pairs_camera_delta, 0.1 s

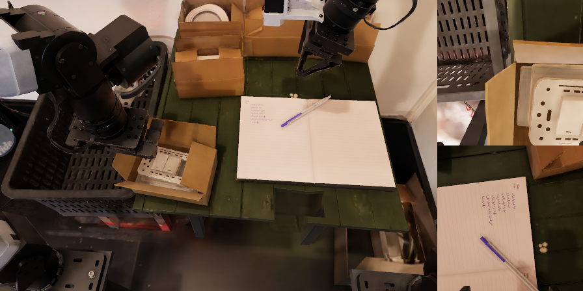R 151 -152 545, -32 45 83, 20 -83 52, 54. L -159 5 531, 1 42 91, 98 16 -9, 94. Camera 550, -4 -52 -85

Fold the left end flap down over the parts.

R: position x=+0 y=+0 z=+0 rotation rx=+0.0 ry=-0.1 rz=-0.1 grip=-1 | L: position x=+9 y=+12 z=+21 rotation rx=+0.7 ry=+2.6 rz=-0.3 grip=+1
